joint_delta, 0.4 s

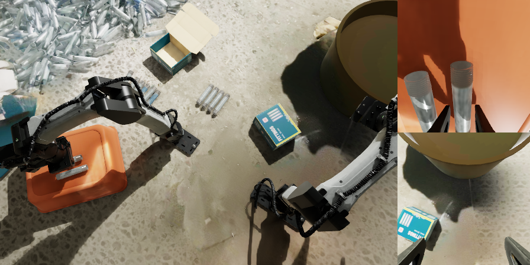R joints -13 77 99 -83 -6 -12, 279 -277 309, 50 -2 -87, 0 -100 2, 94. L joints 146 109 93 -74 0 0, -300 430 115, -1 2 -100, 56 83 1, 31. Camera -217 -36 983, 27 19 -95, 58 -82 0

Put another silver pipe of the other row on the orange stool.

L498436499496495498499
